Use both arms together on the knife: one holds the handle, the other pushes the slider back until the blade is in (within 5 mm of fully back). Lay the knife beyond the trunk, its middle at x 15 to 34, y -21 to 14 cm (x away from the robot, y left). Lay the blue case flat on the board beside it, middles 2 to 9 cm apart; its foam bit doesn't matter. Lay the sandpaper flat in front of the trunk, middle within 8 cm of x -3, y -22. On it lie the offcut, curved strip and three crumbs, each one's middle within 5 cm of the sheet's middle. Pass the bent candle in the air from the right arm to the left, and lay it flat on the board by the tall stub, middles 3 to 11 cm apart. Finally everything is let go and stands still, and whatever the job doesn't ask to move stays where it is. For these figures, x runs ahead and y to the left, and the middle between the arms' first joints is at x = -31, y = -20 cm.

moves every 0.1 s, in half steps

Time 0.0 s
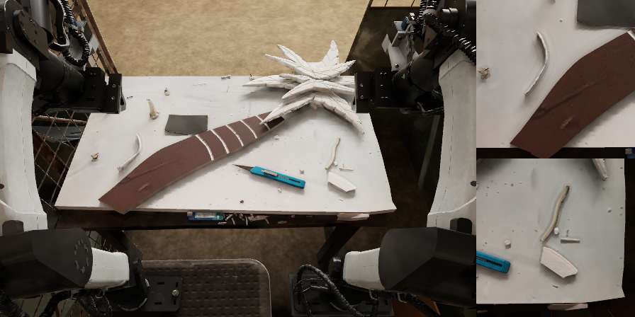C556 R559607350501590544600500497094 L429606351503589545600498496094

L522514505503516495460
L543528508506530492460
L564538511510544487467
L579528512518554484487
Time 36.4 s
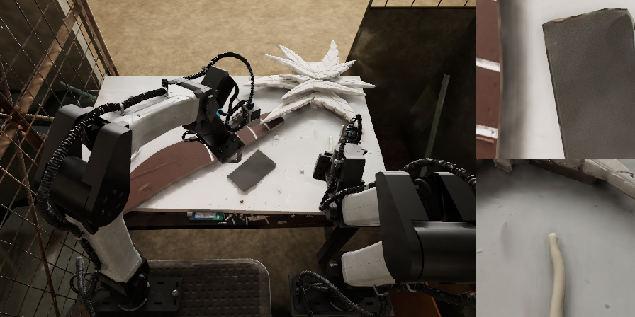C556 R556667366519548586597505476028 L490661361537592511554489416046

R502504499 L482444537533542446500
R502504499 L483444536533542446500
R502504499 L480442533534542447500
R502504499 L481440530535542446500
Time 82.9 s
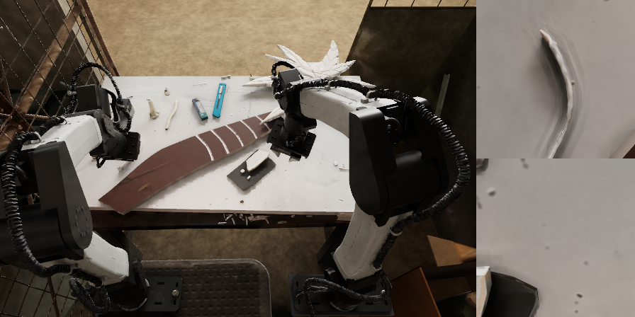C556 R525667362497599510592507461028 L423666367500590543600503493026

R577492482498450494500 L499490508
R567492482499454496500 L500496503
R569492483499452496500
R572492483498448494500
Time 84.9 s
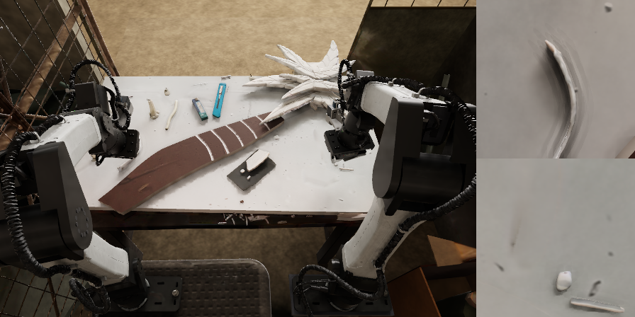C556 R559669361502600505598498518028 L423664368500590544600504493026

R505504503504494499500
R507504502
R506504500
R504506499
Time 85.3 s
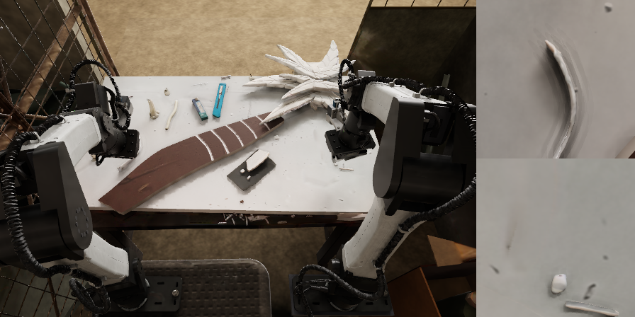C556 R560670362502600507598497520028 L423664368500590544600504493026

R500504497
hold
hold
hold
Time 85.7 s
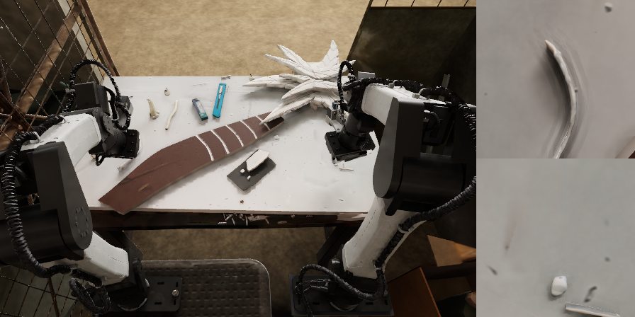C556 R560671361502600507598497521028 L423664368500590544600504493026

hold
R499516508496502501500
R499534514489502502500
R499540514486502502500
R499538517489502502500
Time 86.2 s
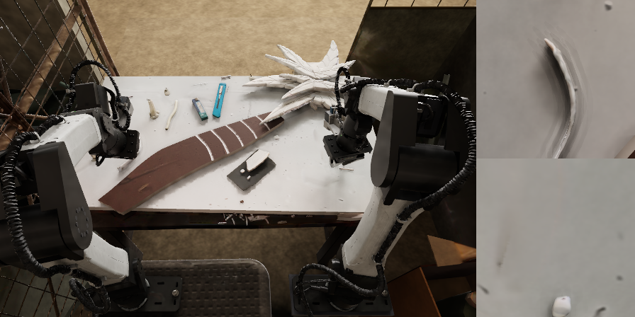C556 R560675361501600502598499521028 L423665368500590544600504493026

R500520518496502501500
R498512520497502500500
R500512518
R499516517496500501500
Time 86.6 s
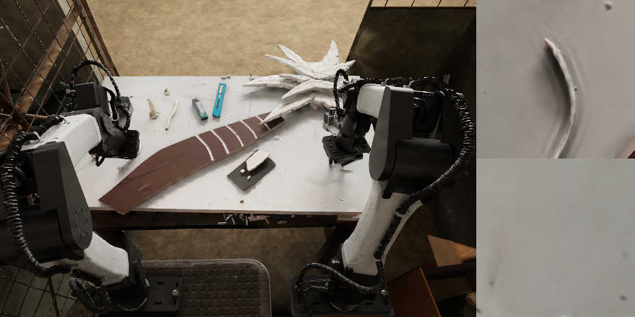C556 R560677362501600499598499521028 L423665368500590544600504493026

R499516511496502501495
R499516511496502501495
R497516508496502501495
R495516507496502501495
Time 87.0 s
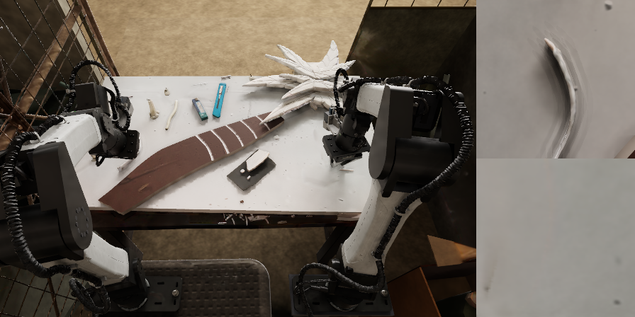C556 R561677363501600499598499521022 L423665368500590544600504493026

R495516507496502501495
R494516505494502502495
R497514503496502501495
R496516501497502503495
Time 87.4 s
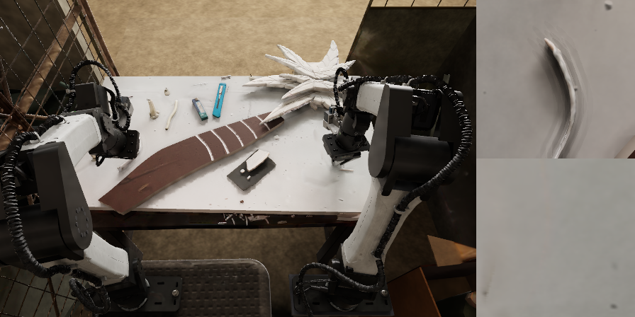C556 R561677363501600499598499521015 L423665368500590544600504493026

R496516501497502503495
R496514498497502503495
R495514497494502502495
R495514497494502502495
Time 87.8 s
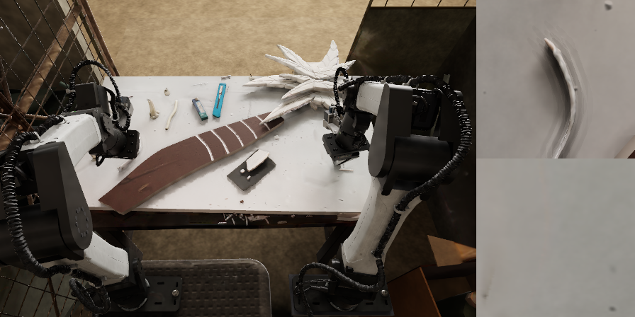C556 R561677364501600499598499521009 L423665368500590544600504493026

R496514495494502502495
R498514494496502501495
R498514494496502501495
R495484494507512502509
R495454494517524501500
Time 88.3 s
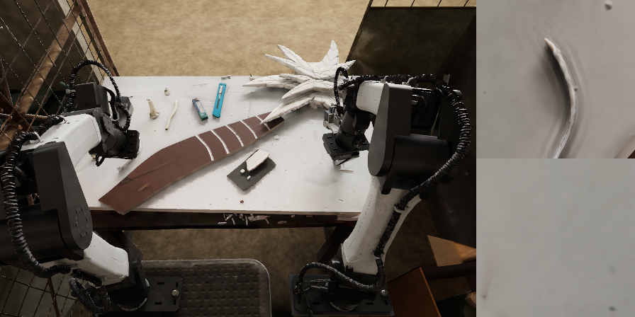C556 R561677364501600499598499519009 L423665368500590544600504493026

R495452494518522500500
R469440492520532502500
R446430496523538502500
R421438494518542503500
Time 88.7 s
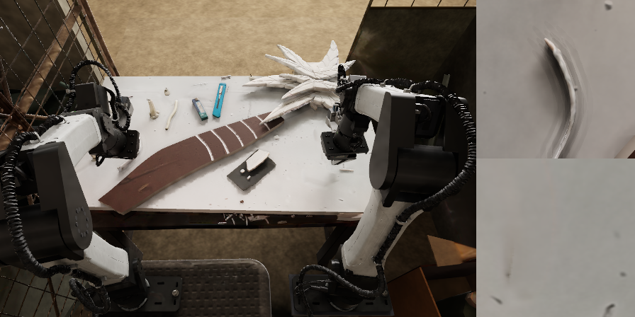C556 R556673362502600504600498505009 L423665368500590544600504493026

R407450490514544507500
R410464487509544508500
R412470480505546509500
R411468482506548510500
